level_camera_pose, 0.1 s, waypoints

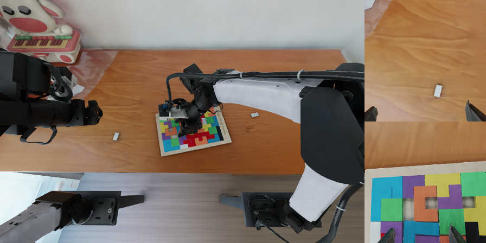R -14 523 217, -51 84 -19, -16 13 98, 55. L -297 404 210, -3 89 45, 100 0 8, 91. Camera 558, 0 91 42, 100 0 0
R497631304449584481484513598055 L426601303497589545600500508091

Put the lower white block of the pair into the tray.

R496628304448584482483511598055 L426601303497589545600499508092
